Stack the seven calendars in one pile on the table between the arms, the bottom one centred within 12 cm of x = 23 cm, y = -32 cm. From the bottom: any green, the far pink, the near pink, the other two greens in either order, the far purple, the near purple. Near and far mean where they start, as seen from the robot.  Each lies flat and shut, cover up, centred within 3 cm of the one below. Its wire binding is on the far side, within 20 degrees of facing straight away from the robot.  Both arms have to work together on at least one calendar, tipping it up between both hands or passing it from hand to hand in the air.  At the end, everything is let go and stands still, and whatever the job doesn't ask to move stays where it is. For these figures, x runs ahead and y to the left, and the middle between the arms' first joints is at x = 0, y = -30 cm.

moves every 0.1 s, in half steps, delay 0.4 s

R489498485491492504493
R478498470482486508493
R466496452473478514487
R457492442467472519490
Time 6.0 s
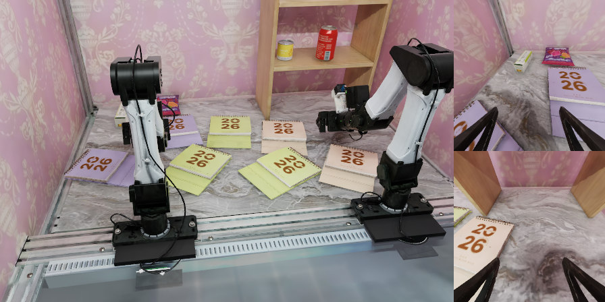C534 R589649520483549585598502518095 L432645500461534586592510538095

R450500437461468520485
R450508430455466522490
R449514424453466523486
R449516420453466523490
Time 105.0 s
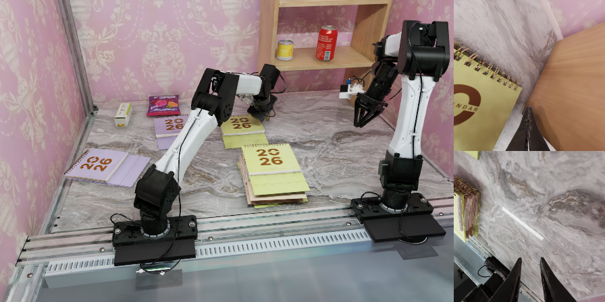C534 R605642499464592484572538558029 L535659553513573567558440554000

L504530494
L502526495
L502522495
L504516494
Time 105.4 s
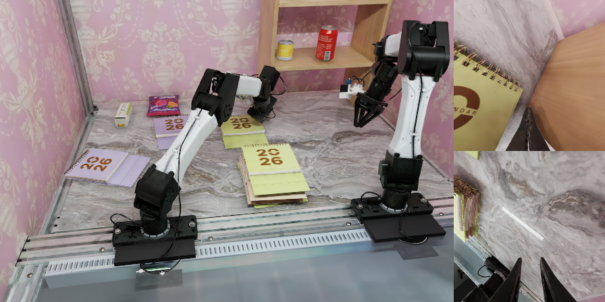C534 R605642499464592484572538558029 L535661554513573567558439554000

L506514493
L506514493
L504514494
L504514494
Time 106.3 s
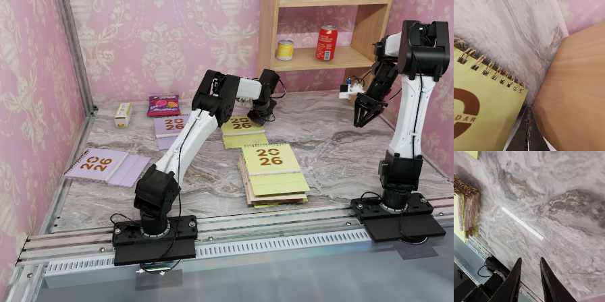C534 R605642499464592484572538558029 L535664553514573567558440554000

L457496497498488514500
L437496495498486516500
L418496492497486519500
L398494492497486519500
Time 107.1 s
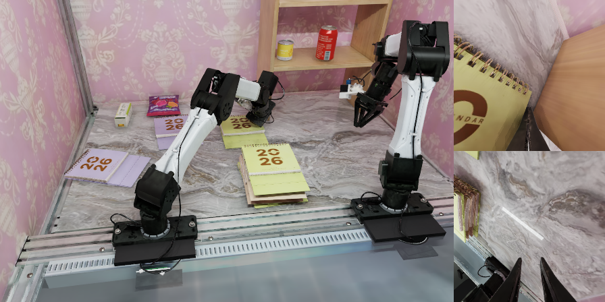C534 R605642499464592484572538558029 L532664553512572568559439553000

L445494494494494511500
L485480485493494510500
L508468474493496510500
L509444476493494510500
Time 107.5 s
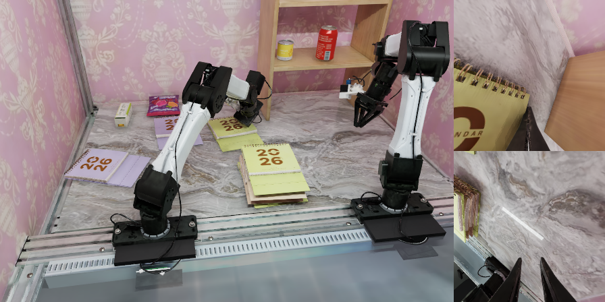C534 R605642499464592484572538558029 L520664554508572569558440555000

L499422483495492509500
L495412489498494505500
L490404498503492503500
L470390487499490503500
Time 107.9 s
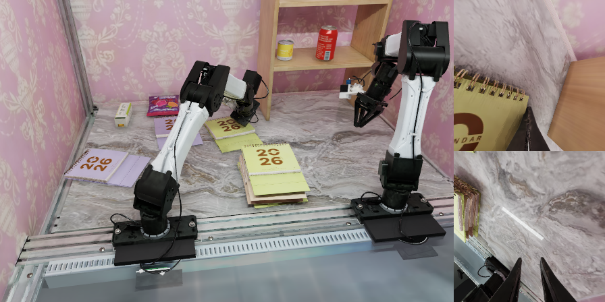C534 R605642499464592484572538558029 L518664553507573568559442556000

L456374475496488502500
L437376462490486502500
L424388452487484501500
L415416446482482504500
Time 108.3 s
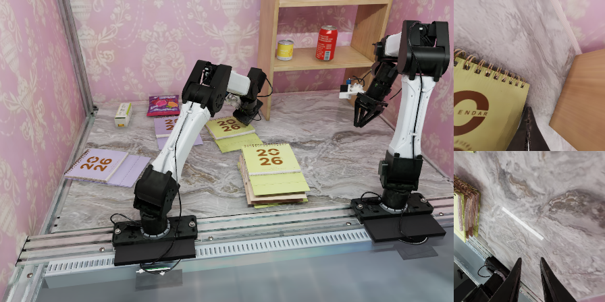C534 R605642499464592484572538558029 L520663550504578563562448559000

L413456436476482504500
L417482430472484506500
L419490426472486506500
L420486428474486505500
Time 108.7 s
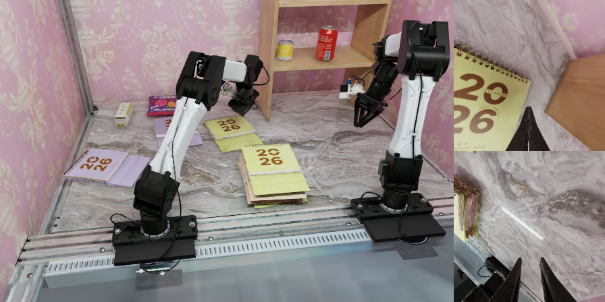C534 R605642499464592484572538558029 L513652545501581559561453564000

L423476434477486503500
L425470439479486503500
L432470445482486504500
L441472451484488503500
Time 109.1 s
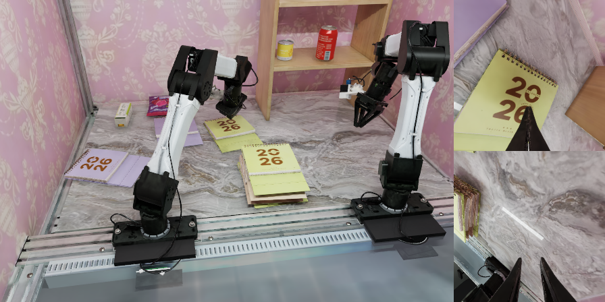C534 R605642499464592484572538558029 L502655535495589545559466574000

L452472456488490503500
L458470459490492502500
L470464472495492502500
L473460479496494502500
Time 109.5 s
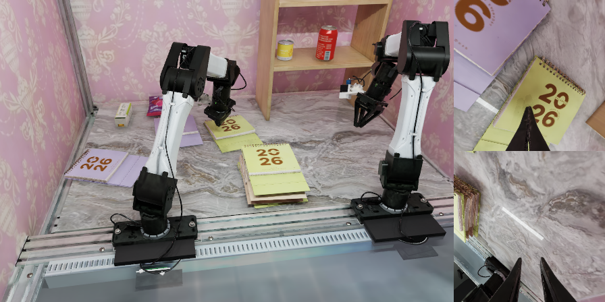C534 R605642499464592484572538558029 L491658527491594533555477580000

L474460481499494503500
L473462479497494503500
L472462477497494503500
L472462482497494503500
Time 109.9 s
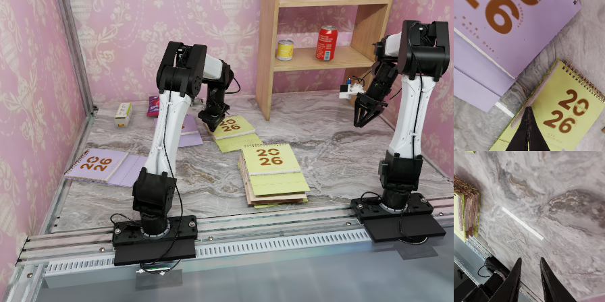C534 R605642499464592484572538558029 L487660523490596527554483583000

L471464480497494503500
L474462481499494503500
L478460484
L484456488
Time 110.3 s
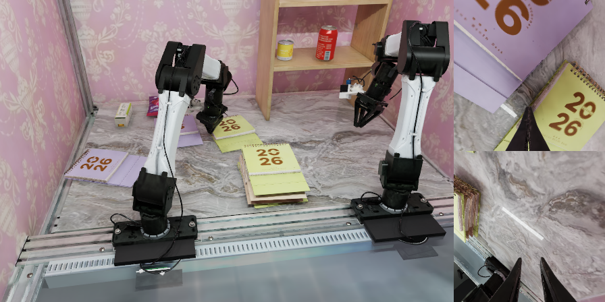C534 R605642499464592484572538558029 L485661521489596524553485584000

L486454493
L486454493
L486454493
L489460494
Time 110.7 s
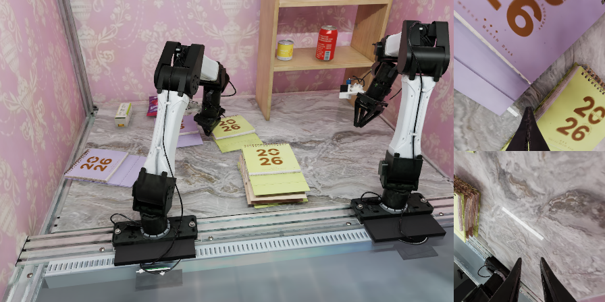C534 R605642499464592484572538558029 L483662519488597522552487585000

L491476495
L494492496
L496502500
L496504502
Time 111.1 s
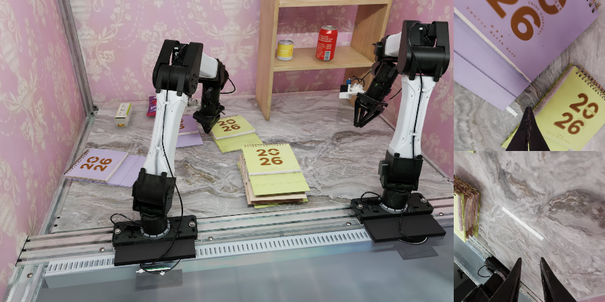C534 R605642499464592484572538558029 L483658519489597523551486585000

L498502505
L498502505
L501502506
L501502506
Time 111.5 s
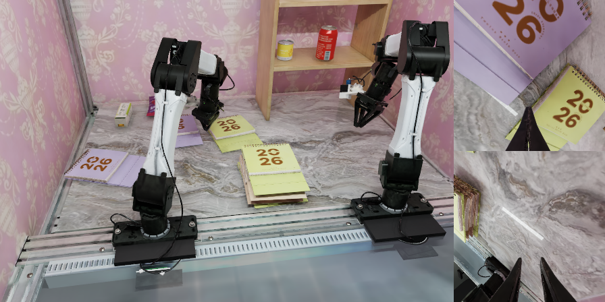C534 R605642499464592484572538558029 L482656518488597523551487585000

L502502505
L502504504
L500506500
L500506500
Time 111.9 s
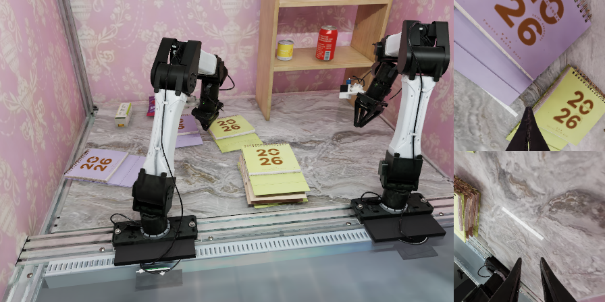C534 R605642499464592484572538558029 L481656518487597523551487585000

L500506500
L508512509
L516518517
L515528515
L511536504
L505536498
